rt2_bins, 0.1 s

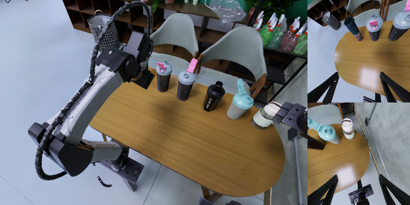R 276 -283 316, 45 -23 -86, -34 -94 8, 92. L 273 281 309, 61 34 -72, 10 -93 -36, 92. Camera -119 3 714, 56 28 -78, 46 -89 0

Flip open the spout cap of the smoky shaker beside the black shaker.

0 128 128 128 128 128 128 0 128 128 128 128 128 128 0
